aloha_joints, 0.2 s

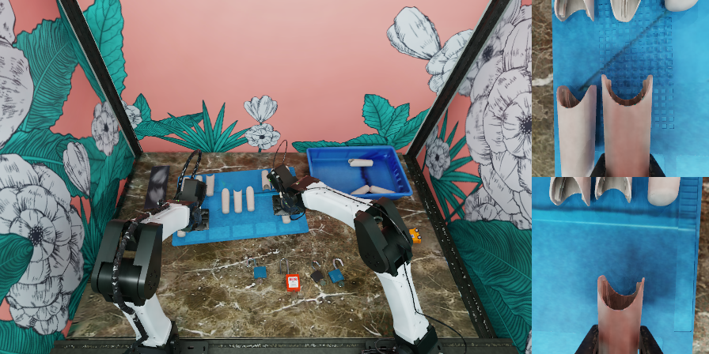R joints 37 130 102 -40 11 28, 435 -12 49, 41 7 -91, 13 -99 -2, 28. L joints -7 101 56 -22 -11 -8, 384 290 41, 41 14 -90, 9 -99 -11, 26. Camera -119 64 891, 64 -1 -77, -1 -100 1
[-0.124, 1.762, 0.984, -0.380, -0.188, -0.143, 0.27, 0.651, 2.264, 1.773, -0.694, 0.197, 0.492, 0.29]

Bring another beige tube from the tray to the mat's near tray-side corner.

[-0.124, 1.825, 0.988, -0.394, -0.183, -0.155, 0.08, 0.653, 2.312, 1.783, -0.692, 0.195, 0.482, 0.08]
